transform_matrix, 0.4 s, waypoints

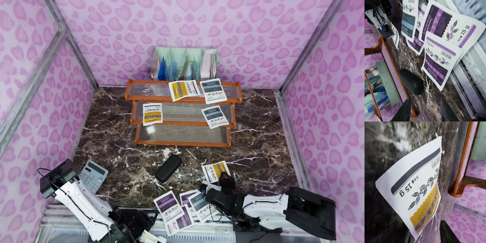R 187 -177 25, 83 -1 -55, 55 3 83, 36. L 2 123 105, 55 -49 -67, -50 45 -74, 36. Camera -97 1 973, 52 2 -85, 4 -100 -1
right matrix: -0.012 0.553 0.833 0.187 0.999 0.032 -0.007 -0.177 -0.030 0.833 -0.553 0.025; gripper: 0.036
left matrix: -0.669 -0.502 0.548 0.002 -0.743 0.451 -0.495 0.123 0.001 -0.738 -0.675 0.105; gripper: 0.036

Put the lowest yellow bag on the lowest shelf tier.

right matrix: -0.029 0.575 0.818 0.186 0.999 0.030 0.015 -0.173 -0.016 0.818 -0.576 0.021
left matrix: -0.669 -0.502 0.548 0.002 -0.743 0.450 -0.495 0.123 0.002 -0.738 -0.675 0.105
